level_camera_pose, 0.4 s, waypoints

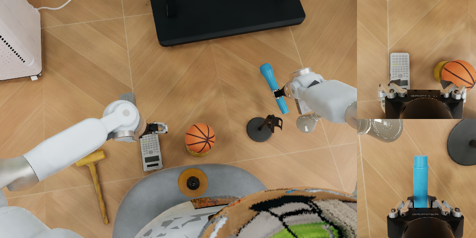R 421 1164 525, 1 94 35, -94 12 -31, 32. L -88 1036 302, 23 97 13, 96 -24 12, 91. Camera 1244, 0 94 33, 100 0 0
R605791381501594535406512469032 L478759326523597513596476512091

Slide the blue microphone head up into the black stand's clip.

R573773381464587533417487445000 L488750337555578530581442501075
